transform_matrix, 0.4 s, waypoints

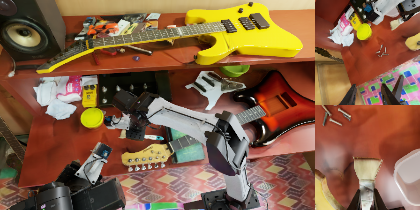R 293 21 84, 4 19 -98, 96 -28 -2, 21. L 154 168 242, 68 10 -72, -46 -72 -53, 40. Camera 14 16 794, 48 -14 -87, -17 -98 6
right matrix: 0.273 0.961 0.038 0.293 0.942 -0.275 0.192 0.021 0.195 -0.016 -0.981 0.084; gripper: 0.021
left matrix: 0.570 -0.456 0.684 0.154 -0.690 -0.718 0.097 0.168 0.447 -0.527 -0.723 0.242; gripper: 0.040

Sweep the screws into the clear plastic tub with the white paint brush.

right matrix: 0.617 0.785 0.049 0.292 0.778 -0.618 0.116 0.008 0.121 -0.034 -0.992 0.102; gripper: 0.000
left matrix: 0.431 -0.446 0.785 0.144 -0.819 -0.558 0.133 0.126 0.379 -0.700 -0.605 0.225
